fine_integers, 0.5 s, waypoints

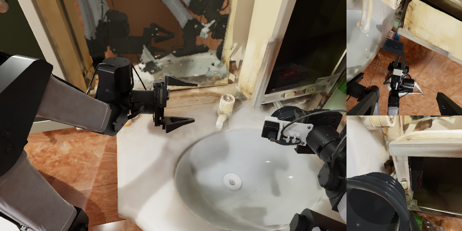R 277 -277 150, 94 0 -33, 33 0 94, 11. L 289 -10 173, 11 -99 -11, 52 -4 85, 85. Camera -84 22 543, 67 2 -74, 2 -100 0
27684,-27711,14980,14560,14492,10319,1080,28937,-1022,17344,16016,5405,-3190,8452

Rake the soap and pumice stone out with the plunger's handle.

29829,-27778,13974,14422,14677,10474,0,28940,-1023,17351,16022,5414,-3196,8540
